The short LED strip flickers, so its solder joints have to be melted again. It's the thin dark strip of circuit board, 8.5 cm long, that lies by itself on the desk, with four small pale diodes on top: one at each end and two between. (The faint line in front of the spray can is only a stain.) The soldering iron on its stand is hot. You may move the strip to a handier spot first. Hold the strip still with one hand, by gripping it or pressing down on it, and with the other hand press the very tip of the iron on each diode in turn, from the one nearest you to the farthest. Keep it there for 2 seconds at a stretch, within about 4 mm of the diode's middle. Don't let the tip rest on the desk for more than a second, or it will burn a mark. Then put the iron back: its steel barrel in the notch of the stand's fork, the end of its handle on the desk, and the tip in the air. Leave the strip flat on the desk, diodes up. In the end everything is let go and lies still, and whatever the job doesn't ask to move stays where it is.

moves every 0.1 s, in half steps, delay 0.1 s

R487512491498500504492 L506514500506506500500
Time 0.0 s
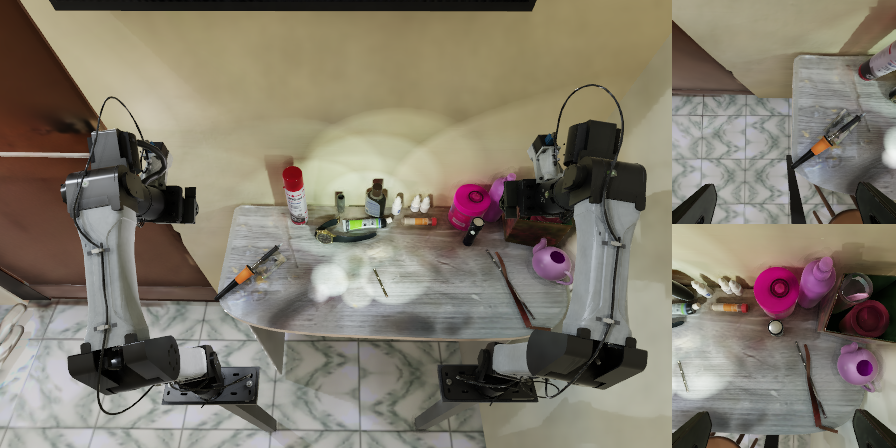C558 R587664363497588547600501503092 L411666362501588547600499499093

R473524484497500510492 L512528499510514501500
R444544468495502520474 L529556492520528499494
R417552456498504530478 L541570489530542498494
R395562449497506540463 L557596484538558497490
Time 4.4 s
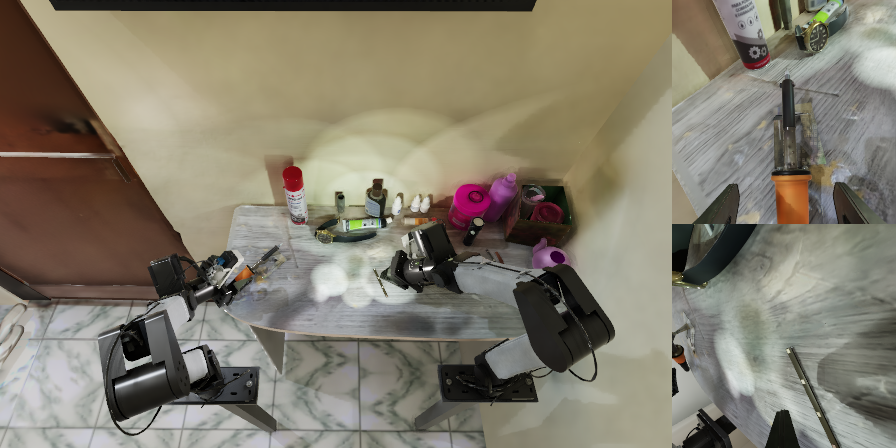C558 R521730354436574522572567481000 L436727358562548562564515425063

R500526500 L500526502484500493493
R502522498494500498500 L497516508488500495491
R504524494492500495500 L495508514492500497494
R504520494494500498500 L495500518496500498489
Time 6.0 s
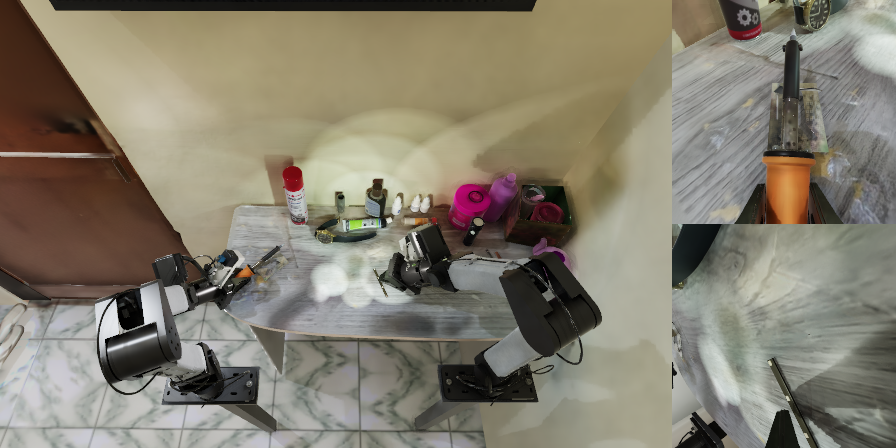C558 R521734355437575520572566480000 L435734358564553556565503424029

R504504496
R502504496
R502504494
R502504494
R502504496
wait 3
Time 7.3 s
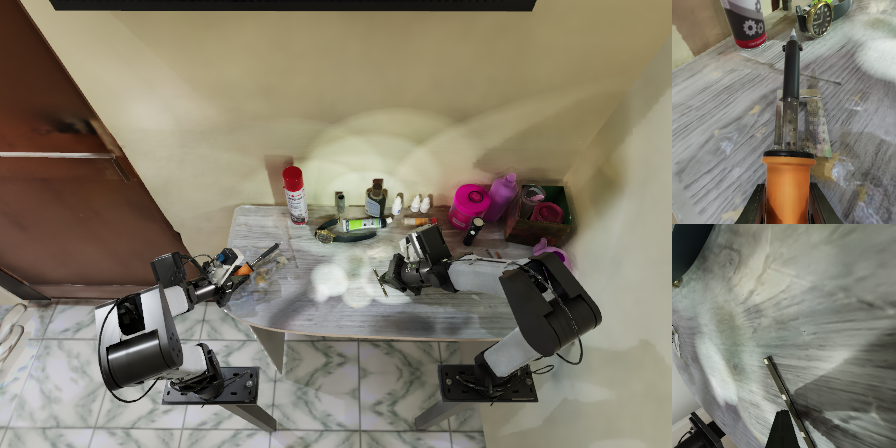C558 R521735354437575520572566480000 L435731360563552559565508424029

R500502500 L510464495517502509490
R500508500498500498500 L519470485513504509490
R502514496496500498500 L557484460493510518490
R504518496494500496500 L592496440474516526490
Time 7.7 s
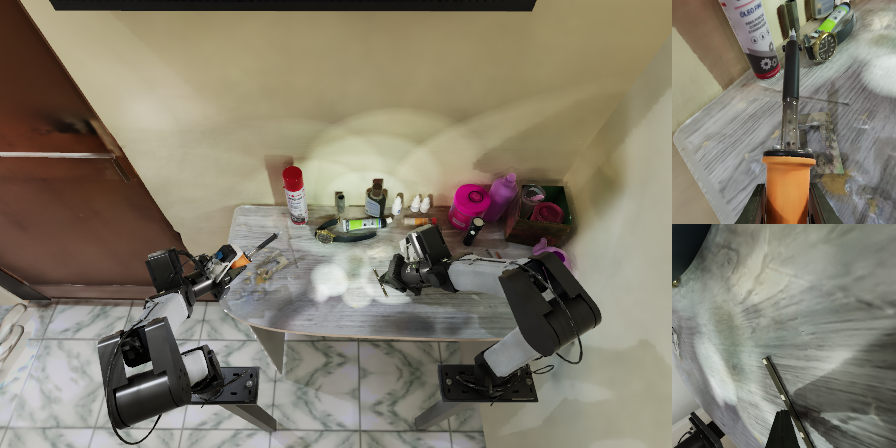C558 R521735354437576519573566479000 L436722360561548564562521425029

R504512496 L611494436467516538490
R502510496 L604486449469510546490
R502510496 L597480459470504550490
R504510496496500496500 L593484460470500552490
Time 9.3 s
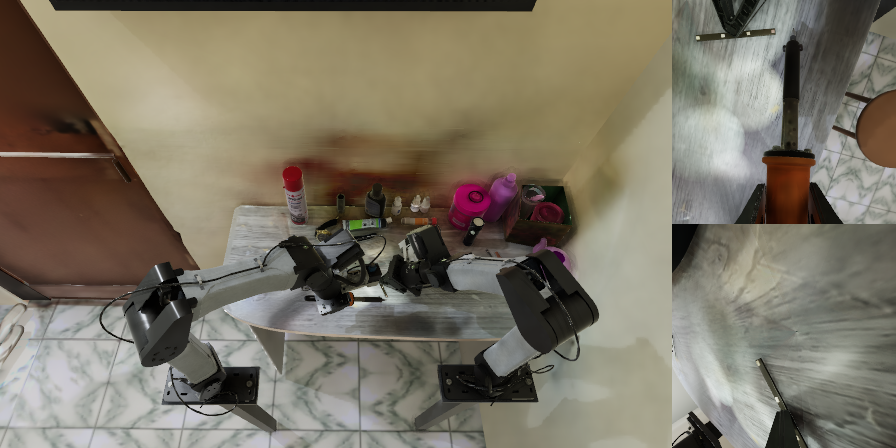C558 R521736354437576518573565479000 L496717334528596505527498404029

R504508498 L493514512502496506490
R504508498 L493516512502498506490
R504506498 L495512510
R504506498 L497508508
R504506498 L498504504
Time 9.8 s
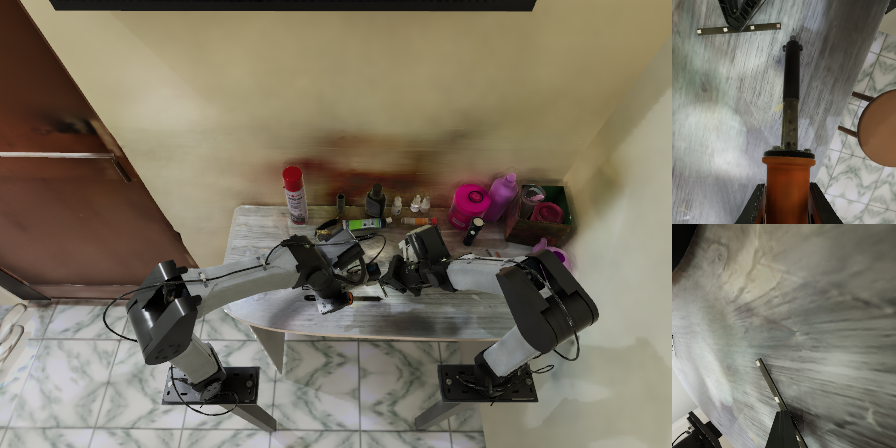C558 R521736354437576518573565479000 L495719335526597506528498404029

R504506498
R504506498
R504506498
R504506498
R504506498 L504508504500500500490
R504506498 L507516511
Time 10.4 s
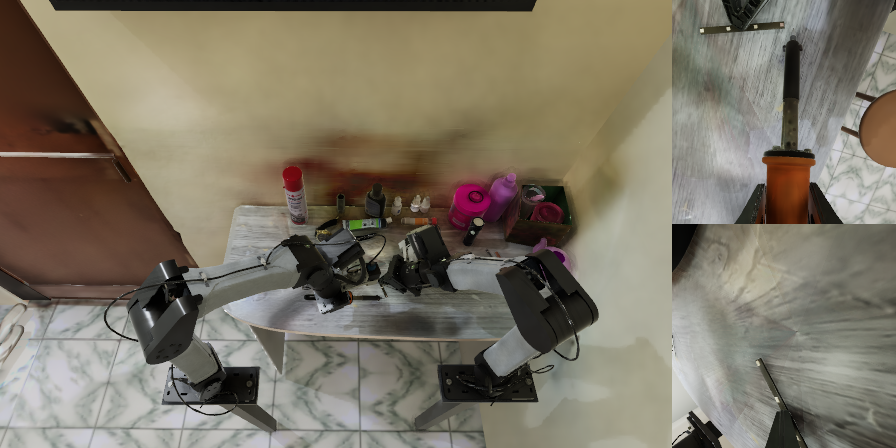C558 R521736354437576518573565479000 L495719336526596506528499404029

R504506498 L507522515500498500490
R504506498 L507520517
R504506498 L503514512500498500490
R504506498 L503508508
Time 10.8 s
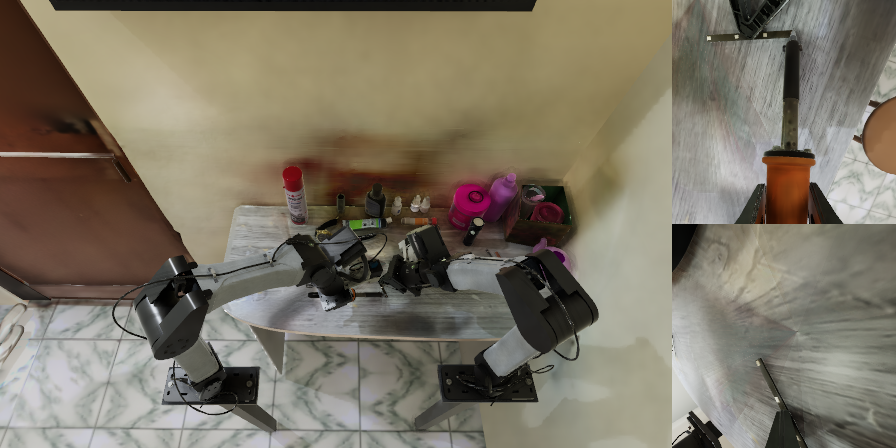C558 R521736354437576518573565479000 L497722338526596507530499405029

R504506498 L504502504
R504506498
R504506498
R504506498
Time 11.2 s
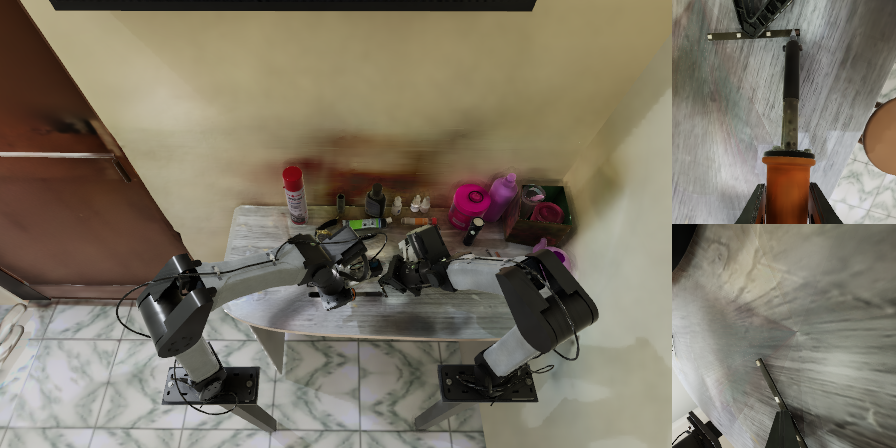C558 R521736354437576518573565479000 L497723339526596507530499405029

R504506498
R504506498
R504506498
R504506498 L502496502
R504506498
R504506498
R504506498
R504506498
R504506498
R504506498 L500502500
R504506498
R504506498 L498506498
R504506498 L498508498
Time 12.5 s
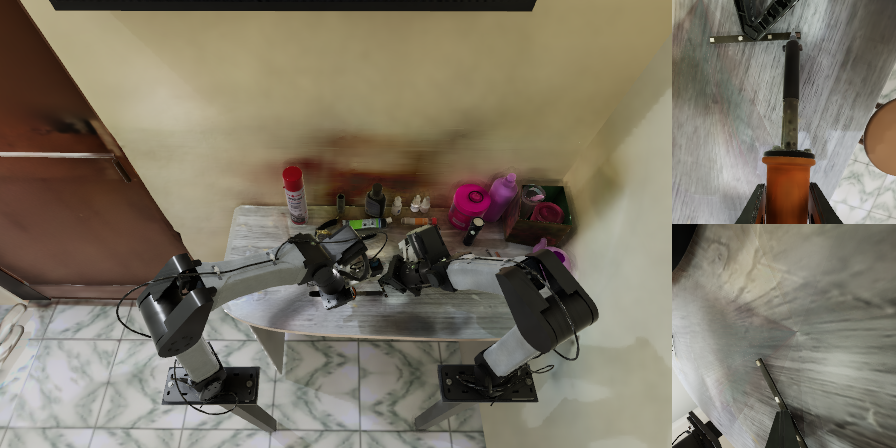C558 R521736354437576518573565479000 L497723339526596507530499405029

R504506498 L496512498498500504490
R504506498 L494516496498500506490
R504506498 L494516496
R504506498 L494510496
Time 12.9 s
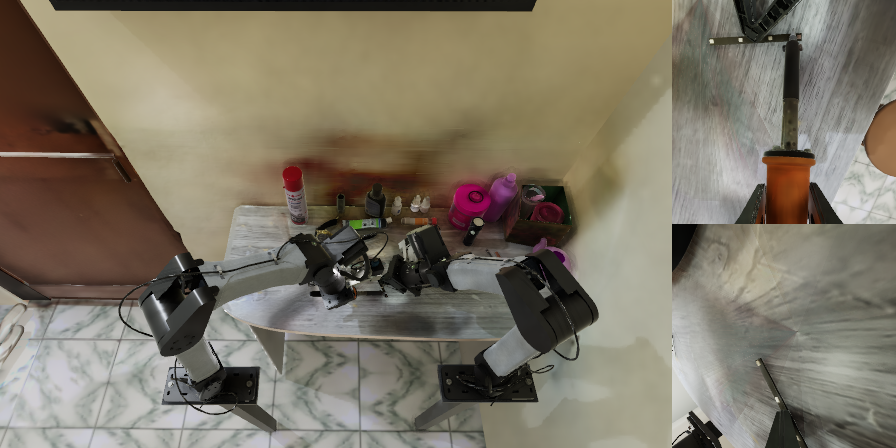C558 R521736354437576518573565479000 L497723339526596507530499405029

R504506498 L494508494
R504506498 L494508494
R504506498 L492508493
R504506498 L493508491498500504490
R504506498 L491508491
R504506498 L491506491
R504506498 L491506491
R504506498 L493506491
R504506498 L493508491
R504506498 L491508491
R504506498 L493508491
R504506498 L493508491
R504506498 L492506493
R504506498 L492506495
R504506498 L492506495
R504506498 L494504496
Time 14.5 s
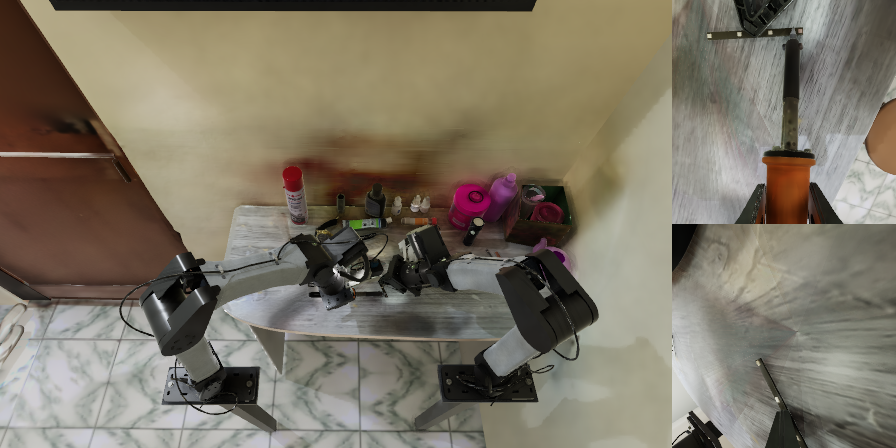C558 R521736354437576518573565479000 L497724339525597507530499405029

R504506498 L496502498
R504506498
R504506498
R504506498
R504506498
R504506498
R504506498
R504506498
R504506498
R504506498
R504506498
R504506498
R504506498 L502498500500502500490
R504506498
R504506498
R504506498 L502496500
R504506498
R504506498 L502496502
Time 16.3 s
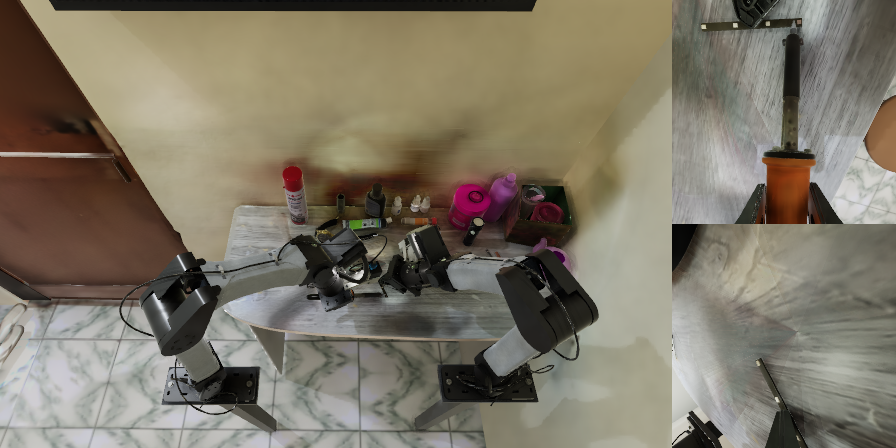C558 R521736354437576518573565479000 L496725339523597506530499405029

R504506498 L504496502
R504506498 L504496502
R504506498 L504496502
R504506498 L504498502
R504506498 L504496502
R504506498 L504496502
R504506498 L504498502
R504506498 L504498502
R504506498 L504498502
R504506498 L504498502
R504506498 L504498502
R504506498 L504498502
R504506498 L502498502
R504506498 L502498502
R504506498
R504506498
R504506498
R504506498
R504506498
R504506498
R504506498
R504506498
R504506498
R504506498
R504506498
R504506498
R504506498
R504506498 L504486502502502496490
R504506498 L508474505507502492490
R504506498 L499474514505496492490
R504506498 L488478521504492494490
R504506498 L478490525500490498490
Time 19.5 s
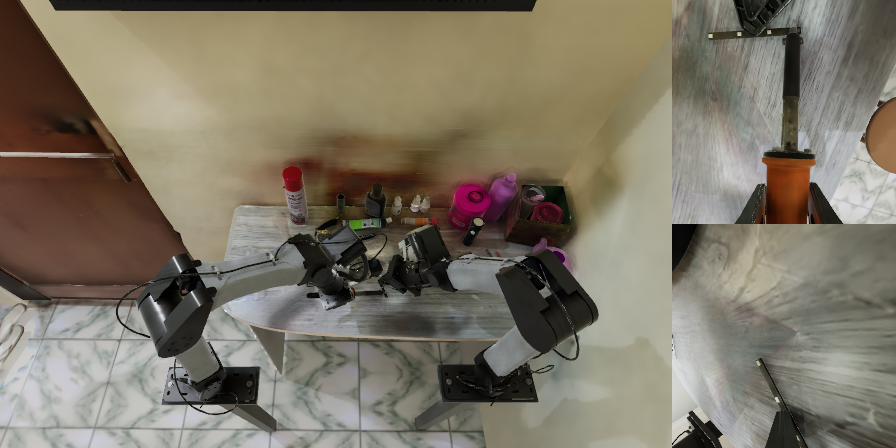C558 R521736354437576518573565479000 L496722340526596508530500405029

R504506498 L472498526498488502490
R504506498 L479502515498492502490
R504506498 L487504507
R504506498 L498506502500498502490
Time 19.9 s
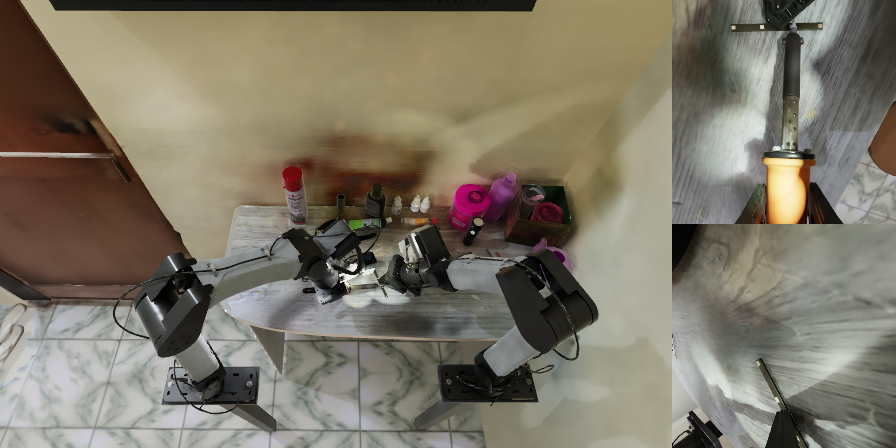C558 R521736354437576518573565479000 L494722342525596508533500406029

R504506498 L502508500
R504506498 L506510500500500500490
R504506498 L508510501
R504506498 L506510502
R504506498 L506510502
R504506498 L506510502
R504506498 L506510502
R504506498 L506510502
R504506498 L506510502
R504506498 L504510502
R504506498 L502506502
R504506498
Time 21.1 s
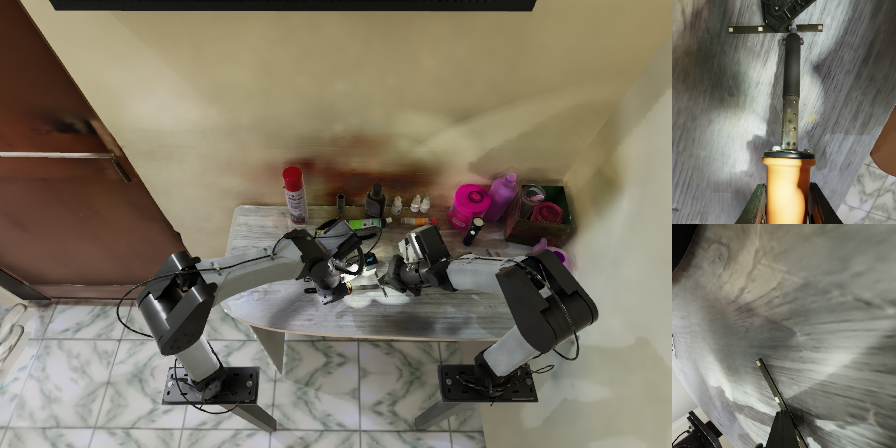C558 R521736354437576518573565479000 L494723343525596508533500405029

R504506498
R504506498
R504506498
R504506498
R504506498
R504506498
R504506498 L500502502
